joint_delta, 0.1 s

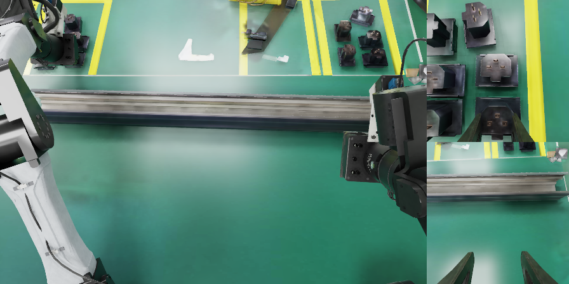R joints 13 54 49 -51 10 13, 248 -200 167, 58 -4 -82, -4 -100 1, 55. L joints 21 139 114 -34 10 18, 560 419 34, 54 2 -84, 1 -100 -2, 32. Camera -5 1 699, 44 7 -89, 4 -100 -6

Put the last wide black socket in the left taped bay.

R500500500500500500499 L500500495503500500514
